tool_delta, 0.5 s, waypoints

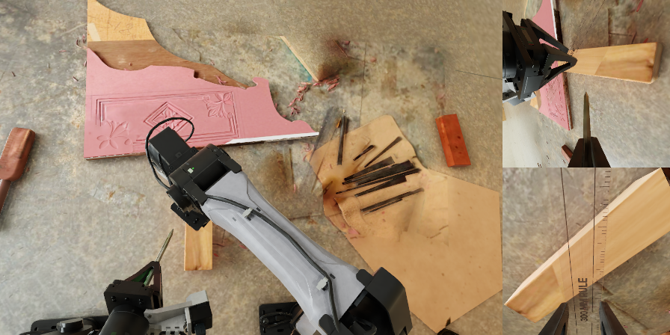R -18 598 95, -2 100 2, 64 0 77, 30. L -94 529 -30, 17 70 69, 4 70 -72, 7. Camera 712, 13 95 29, 99 -14 0

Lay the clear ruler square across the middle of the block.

R511500520502497427485 L500500500500500500493
